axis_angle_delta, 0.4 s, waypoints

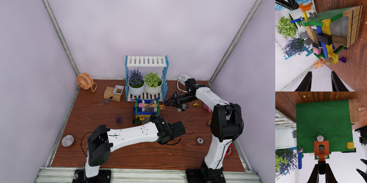R 381 -127 154, 2 86 -51, -100 4 4, 12. L 249 -17 197, 79 18 -58, -61 26 -75, 34. Camera -115 58 882, 64 0 -77, 0 -100 0

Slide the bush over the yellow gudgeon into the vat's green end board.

right position: 0.0 -0.6 1.0; rotation: 0.69 -0.52 0.51 3.0; gripper: 0.0
left rotation: -0.32 0.41 0.85 0.4; gripper: 3.4
